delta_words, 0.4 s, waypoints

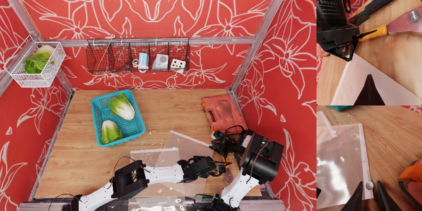R 294 896 409, -67 62 42, 53 0 85, 32. L 240 896 313, 55 67 50, 6 57 -82, 0. Camera 913, -1 79 61, 100 1 0

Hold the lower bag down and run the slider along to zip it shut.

R right 0 tipaway 0 close 4 L left 4 down 8 near 2 tipnear 1 tipleft 2
